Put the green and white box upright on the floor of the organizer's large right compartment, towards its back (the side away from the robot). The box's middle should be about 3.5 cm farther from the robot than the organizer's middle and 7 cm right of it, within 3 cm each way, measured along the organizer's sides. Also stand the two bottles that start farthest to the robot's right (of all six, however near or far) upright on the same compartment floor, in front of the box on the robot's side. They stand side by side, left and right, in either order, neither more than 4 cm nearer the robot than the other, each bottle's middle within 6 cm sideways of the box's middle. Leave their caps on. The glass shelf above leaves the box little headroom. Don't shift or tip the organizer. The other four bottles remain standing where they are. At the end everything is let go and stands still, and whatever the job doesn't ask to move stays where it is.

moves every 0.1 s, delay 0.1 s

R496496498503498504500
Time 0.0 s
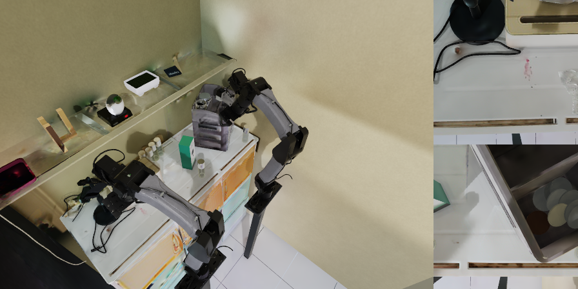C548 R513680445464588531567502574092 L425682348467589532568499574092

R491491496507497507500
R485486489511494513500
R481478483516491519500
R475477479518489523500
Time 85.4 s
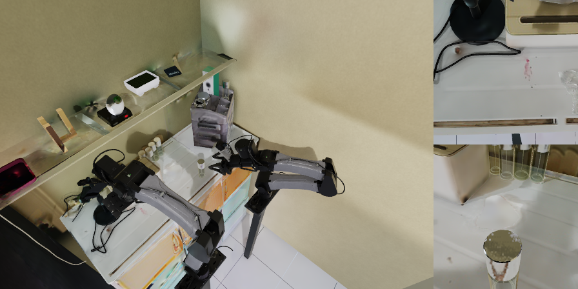C548 R494713411411538527529499596060 L425682348467589532568499574092

hold
hold
hold
hold
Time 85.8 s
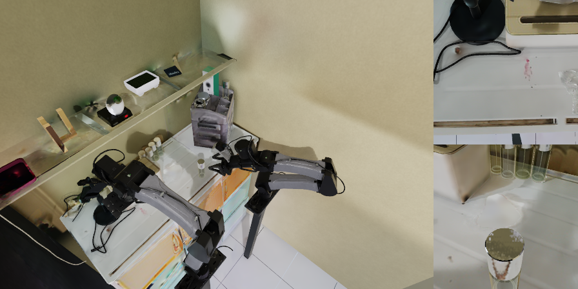C548 R493714411411538527529499596060 L425682348467589532568499574092

hold
hold
hold
hold
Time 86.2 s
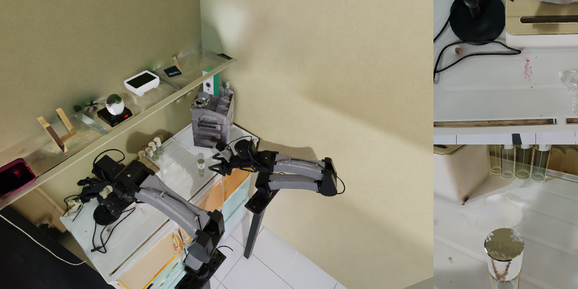C548 R493714411411537527529500596060 L425682348467589532568499574092

hold
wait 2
R491493502502500506500
R483487504504500513500
R478492505504500515500
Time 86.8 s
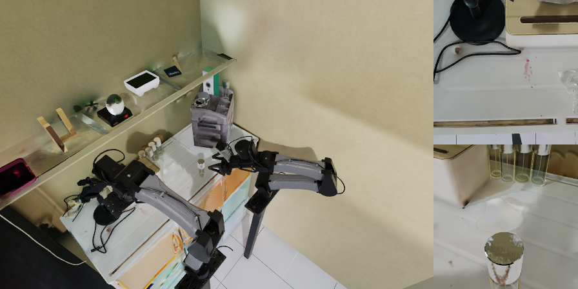C548 R492713411410534527529501596060 L425682348467589532568499574092

R476497506504500514500
R478498506504500514500
R480494505505500515500
R483493505504500514500
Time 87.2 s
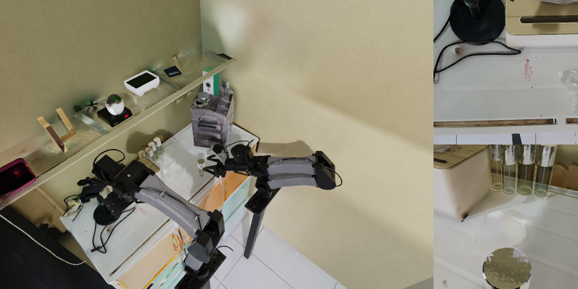C548 R487717412407526527529501596060 L425682348467589532568499574092

R485491504504501512500
R488490504503501510500
R491491503502500507500
R494494503501500504500
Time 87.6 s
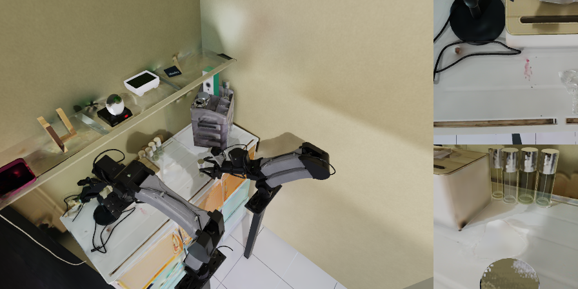C548 R483720413406519528529501596060 L425682348467589532568499574092

R495499503
R495505502500500499500
R495508502
R496509502499500497500
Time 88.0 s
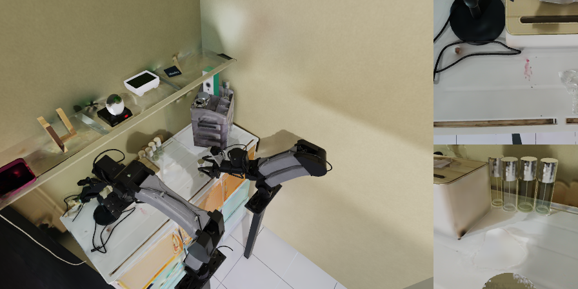C548 R481719413406518528529501596060 L425682348467589532568499574092

R498505502
R499501501
hold
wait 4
R499500501500500500460
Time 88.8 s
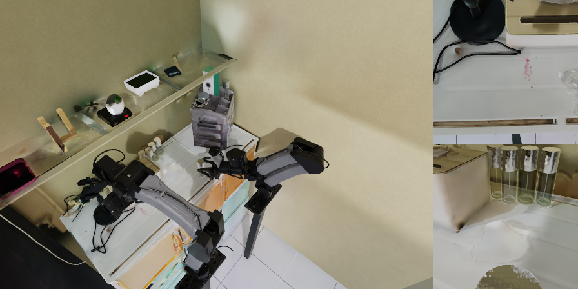C548 R481721413406520528529501596060 L425682348467589532568499574092

R499500500500500500460
R499499500500500500460
R499499500500500500469
R499499501500500500469
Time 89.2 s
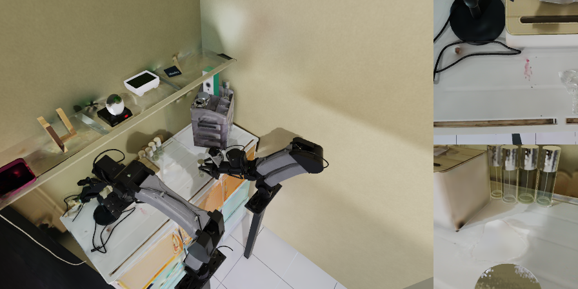C548 R480721413406520528529501596032 L425682348467589532568499574092

R499499500500500500469
R501501500500500497490
R502503500499501494490
R504491506499504494490
R505478511499507494490
R508459520500512497490
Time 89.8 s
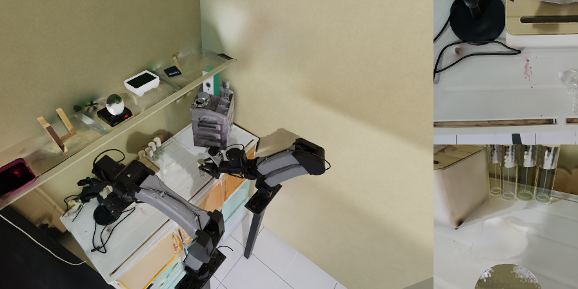C548 R481720414407523529530501596032 L425682348467589532568499574092

R510447527501516498490
R517445533500519497490
R523448535499522496490
R530451535499523495490
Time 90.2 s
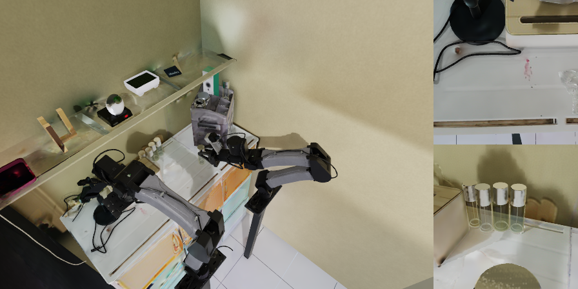C548 R482701421411519541542500591032 L425682348467589532568499574092

R533452534499523495490
R537451533498523495490
R539449531498523496490
R538451527498522496490
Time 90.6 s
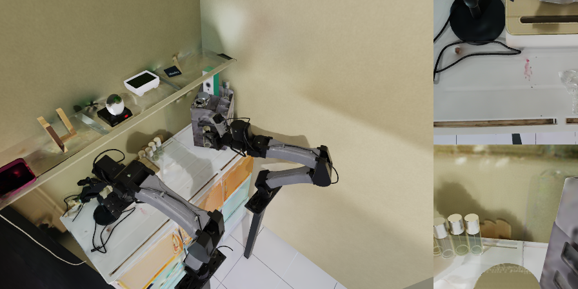C548 R490682431422519560561500580032 L425682348467589532568499574092

R536456525498521496490
R529466521498517496490
R524473518498514497490
R517487511499510497490
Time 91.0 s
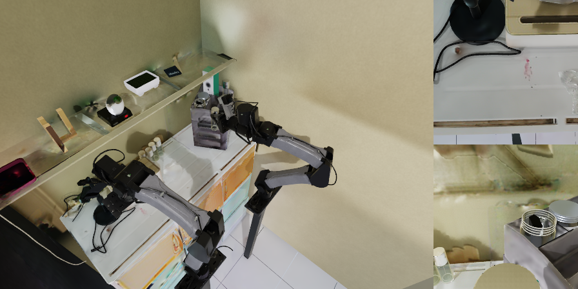C548 R498663438434516573574501567032 L425682348467589532568499574092

R512495505499506497490
R509501502499504498490
R507500501499503498490
R506497501
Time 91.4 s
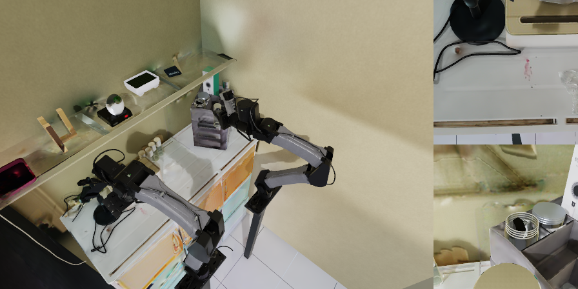C548 R501662440438518576577500563032 L425682348467589532568499574092

R506497501
R505496500
R504497500
R502498500
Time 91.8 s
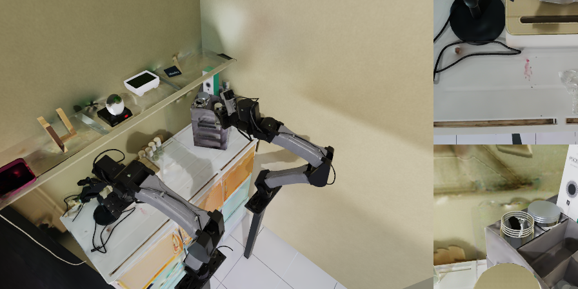C548 R502661441439519577579500562032 L425682348467589532568499574092

hold
hold
hold
R501493507501500501490
R502487516502500502490
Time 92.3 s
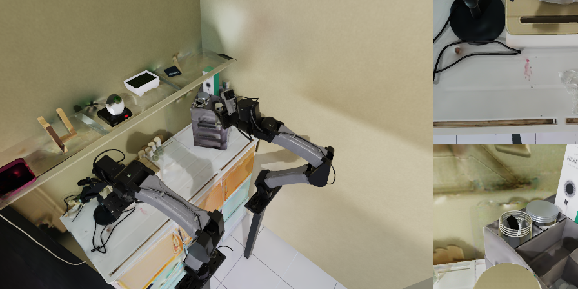C548 R502661441440519578579500561032 L425682348467589532568499574092

R505482527503502502490
R503482531503502502490
R498484524503499502490
R496483526505498502490
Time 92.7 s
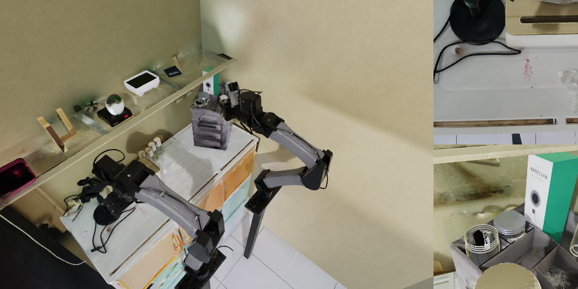C548 R508658451449519584585501552032 L425682348467589532568499574092

R496481530506498503490
R497480526507498503490
R497479528508497504490
R497480530508497504490
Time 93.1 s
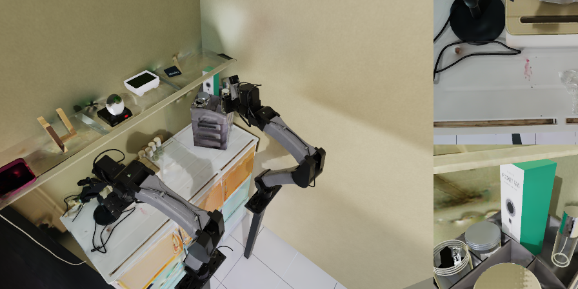C548 R510657461454520586588501547032 L425682348467589532568499574092

R499480534508498503490
R498484537508498503490
R499485538508497502490
R500486537508497502490
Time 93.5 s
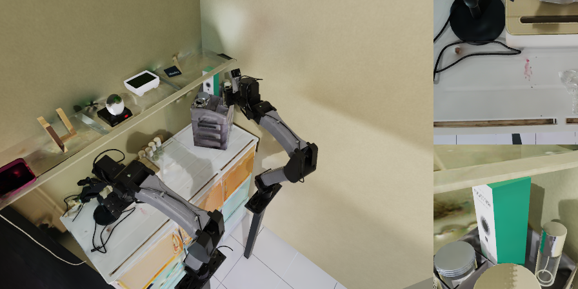C548 R513657473458519589591502542032 L425682348467589532568499574092

R500487538508496502490
R499489538508496502490
R498489533508496501490
R494495529507495501490
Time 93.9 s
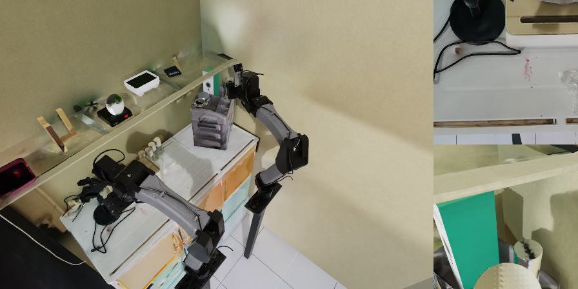C548 R517659488462519590592503538032 L425682348467589532568499574092

R492500525507495501490
R489504518507495500490
R488509513506495500490
R488514507504494499490
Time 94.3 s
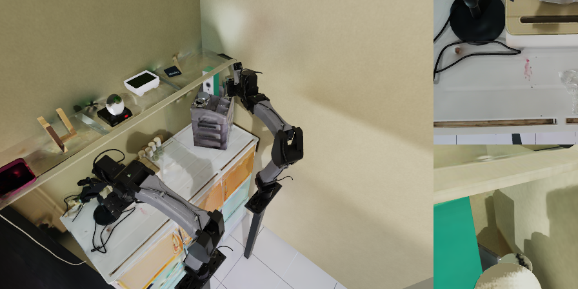C548 R517661494462518591592503538032 L425682348467589532568499574092

R487521505502494499490
R488519504502494498490
R489520503501494498490
R490518502502495498490
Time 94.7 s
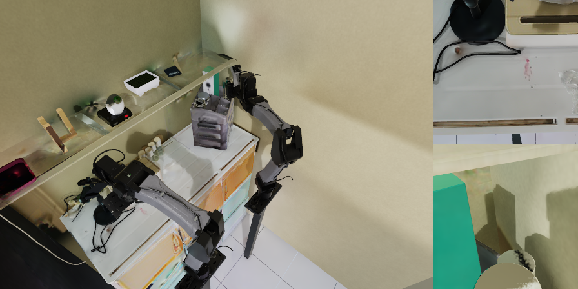C548 R516665495461518590592502539032 L425682348467589532568499574092

R490518501501495498490
R491518501501495498490
R492516501501495499490
R492516501501495499490
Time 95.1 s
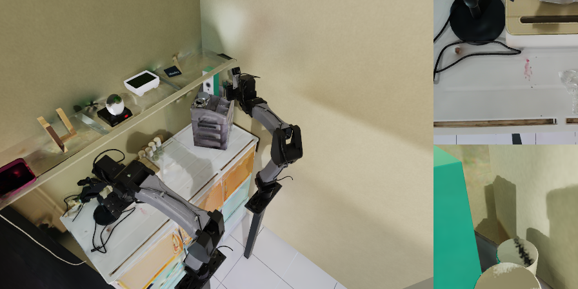C548 R516668495461520590592502539032 L425682348467589532568499574092

R492517501501495499490
R492516501501495499490
R492513501501495499490
R492510500502495499490
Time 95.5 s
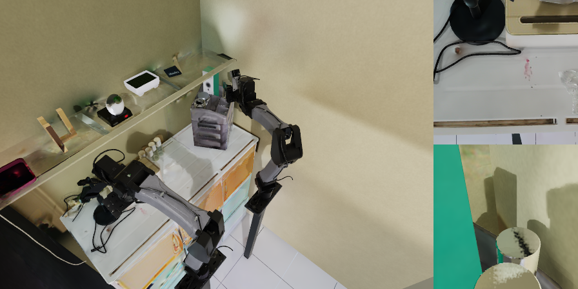C548 R516671495461521590592502539032 L425682348467589532568499574092

R491508500502495499490
R491508500502495499490
R492508500502495499490
R493508501502495499490
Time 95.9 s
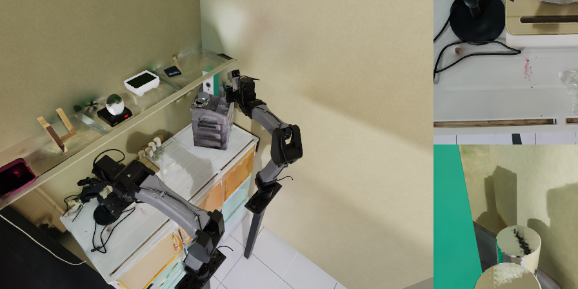C548 R515671495461521590592502539032 L425682348467589532568499574092

R493507501501496499490
R495503500501497499490
R497500500
hold
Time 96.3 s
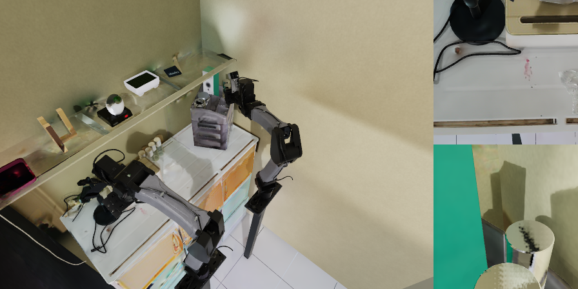C548 R514673496458520588590501543032 L425682348467589532568499574092

hold
hold
hold
hold
R501501500500500500540
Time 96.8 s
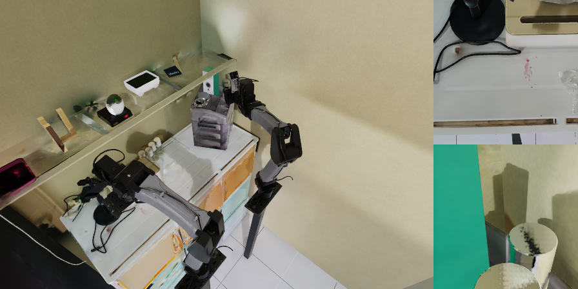C548 R513673496457520588590501543032 L425682348467589532568499574092

R501501500500500500540
R500501499500500500534
R500503499
R500504499
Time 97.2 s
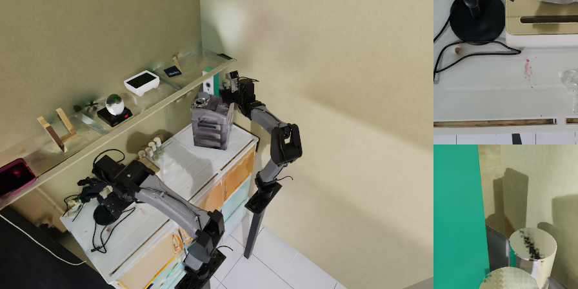C548 R513672496457518588590500544072 L425682348467589532568499574092

R501504499
R500504499
R500503499
R504506485496498499500
R509511472494497498500
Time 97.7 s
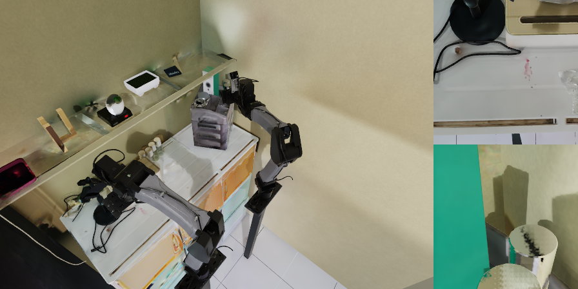C548 R513673496457519588590501544072 L425682348467589532568499574092

R514504460494495498500
R517493458497495499500
R516487463499495500500
R512493468498495500500
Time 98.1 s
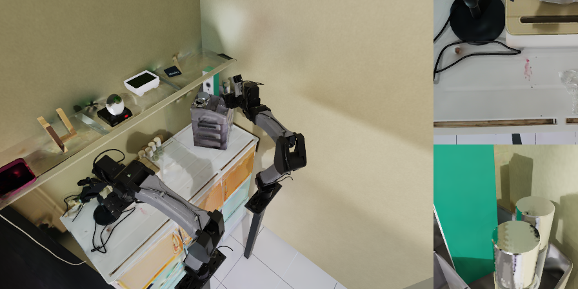C548 R518671484454520586588501547072 L425682348467589532568499574092

R507503479496496499500
R510499477497498499500
R516491473499499500500
R514490476
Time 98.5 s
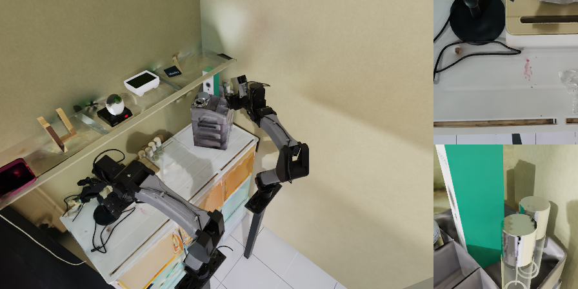C548 R520669479452520585587501549072 L425682348467589532568499574092

R509493483
R501502492
R500507497496499499500
R501506497497499499500
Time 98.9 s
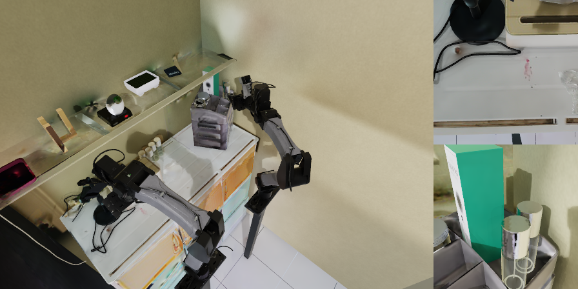C548 R523665475451517586587501549072 L425682348467589532568499574092

R501505498
R501503498
R501501498
hold
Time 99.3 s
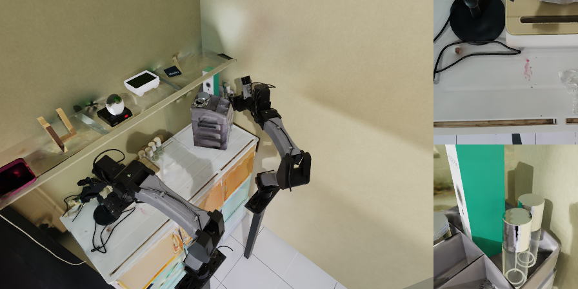C548 R523667474451520585587501550072 L425682348467589532568499574092

R501498499
R500497499
R500496500
R500496500
R500496500
R500496500
R500496500
R500496500
R500496500
R500497500
R500497500
R500497500
R500497500
R500497500
R500497500
R500497500
R500497500
R500497500
R500497500
R500497500
R500497500
R500498500
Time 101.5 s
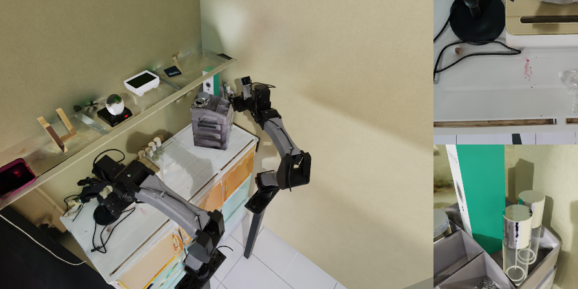C548 R523667474451520585587501550072 L425682348467589532568499574092

hold
hold
hold
hold
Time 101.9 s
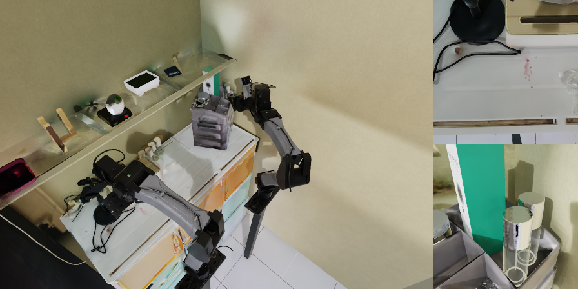C548 R523667474451520585587501550072 L425682348467589532568499574092

done
